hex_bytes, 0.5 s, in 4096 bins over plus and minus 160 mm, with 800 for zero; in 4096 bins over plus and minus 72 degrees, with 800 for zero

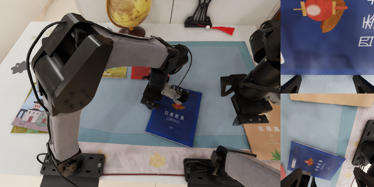R 255 404 190, 0 100 0, 5 0 -100, 92. L 45 532 299, -3 100 2, -36 1 -93, 91. Camera 545, -2 86 51, 100 2 0

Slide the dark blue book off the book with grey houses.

8008008008008008000008BA7DB8028097FB837000
